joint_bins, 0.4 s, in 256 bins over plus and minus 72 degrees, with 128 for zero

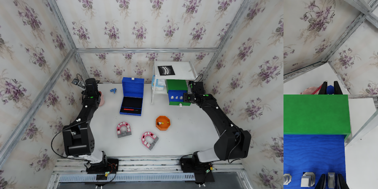R joints 4 85 74 -38 5 5, 404 -286 210, 65 -4 -76, -6 -100 1, 18. L joints 7 91 68 6 -33 -41, 461 449 288, 74 64 -23, 65 -56 51, 9. Camera -119 65 882, 63 -2 -77, -1 -100 1

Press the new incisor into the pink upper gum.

128 129 129 127 128 128 6 128 128 128 128 128 128 12
